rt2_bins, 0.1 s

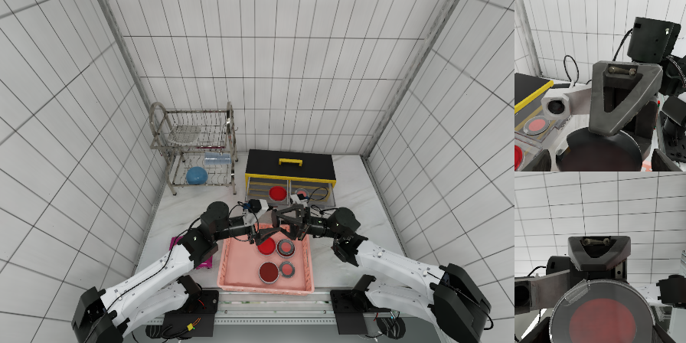R 176 0 294, 11 99 11, -7 12 -99, 61. L 177 12 300, 25 -96 -11, -97 -25 2, 76. Camera -124 68 886, 64 0 -77, 0 -100 0

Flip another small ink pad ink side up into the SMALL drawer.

0 129 126 127 128 128 128 108 128 131 128 129 129 128 45
